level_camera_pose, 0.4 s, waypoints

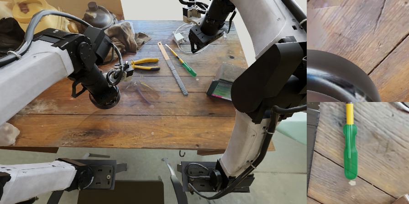R 165 402 386, -3 99 14, 83 -5 56, 50. L -156 455 202, 7 100 -1, 64 -5 -77, 32. Camera 559, -1 92 38, 100 1 0
R541601346497599514583495556050 L461614301507600499564495423032

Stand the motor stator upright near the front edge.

R541596347496598518582493556050 L453608287506600506570500429000
